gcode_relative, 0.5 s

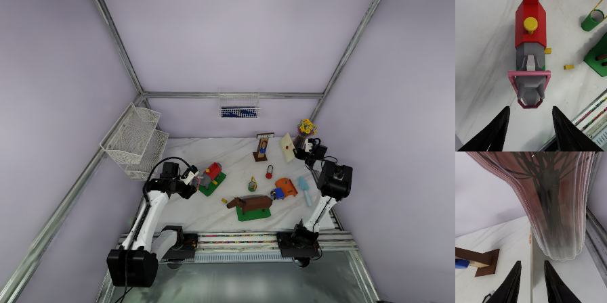R 525 -432 105, 87 21 -45, 2 -92 -39, 32. L 230 246 164, 39 -31 -86, -63 -78 0, 64. Camera -125 63 892, 63 -2 -77, -1 -100 1

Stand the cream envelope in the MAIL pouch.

T1 G91 G1 X8.9 Y-0.4 Z-5.3 A0.0 B0.0 C0.0 S31.8
T2 G91 G1 X0.0 Y0.0 Z0.0 A0.0 B0.0 C0.0 S64.3
